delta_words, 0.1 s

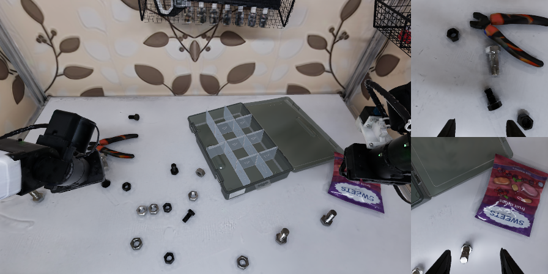R 323 429 295, 5 91 40, 99 0 -11, 49. L -281 485 328, -20 84 51, 94 1 35, 49. Camera 571, 0 74 68, 100 0 0

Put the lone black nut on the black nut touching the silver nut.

R right 0 tipaway 0 open 1 L right 35 down 2 near 2 tipnear 10 cw 9 tipright 3 open 1
